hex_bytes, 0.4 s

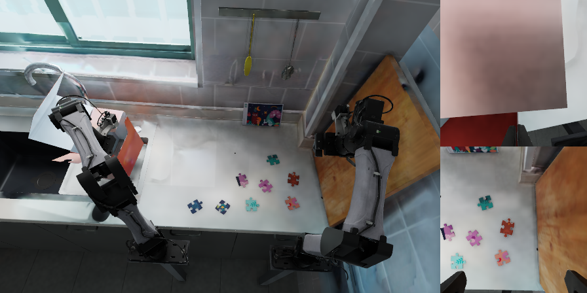R 356 663 429, 1 89 46, 100 2 -5, 92. L -373 768 466, 11 98 13, 97 -8 -23, 3. Camera 967, 2 84 54, 100 -2 0

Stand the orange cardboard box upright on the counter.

8008008008008008000008A59AE82D7B07EAA62FCB
